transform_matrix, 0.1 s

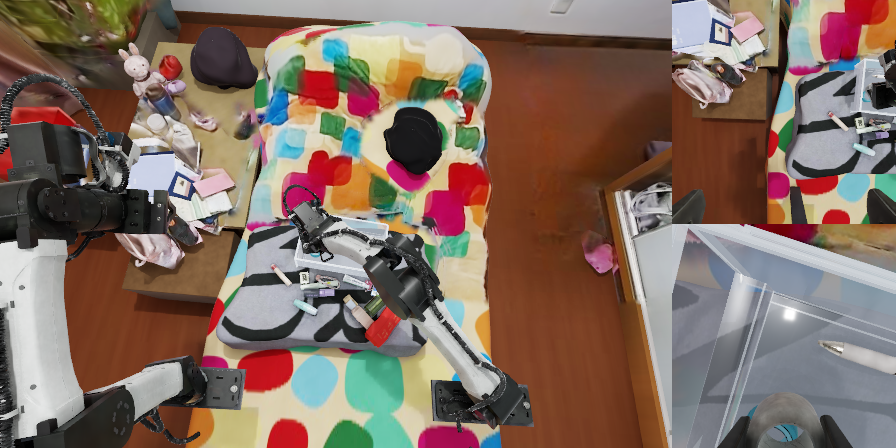R 404 74 42, 32 10 -94, 20 -98 -3, 39. L 276 352 478, 45 -1 -89, -1 -100 0, 94. Camera 26 17 1016, 41 1 -91, 5 -100 1
right matrix: 0.927 0.197 0.319 0.404 0.175 -0.980 0.096 0.074 0.331 -0.033 -0.943 0.042; gripper: 0.039
left matrix: 0.891 -0.005 0.454 0.276 -0.003 -1.000 -0.005 0.352 0.454 0.003 -0.891 0.478; gripper: 0.094

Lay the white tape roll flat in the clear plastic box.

right matrix: 0.921 0.146 0.362 0.417 0.133 -0.989 0.061 0.066 0.367 -0.008 -0.930 0.048; gripper: 0.032
left matrix: 0.891 -0.006 0.455 0.276 -0.003 -1.000 -0.006 0.352 0.455 0.004 -0.891 0.478
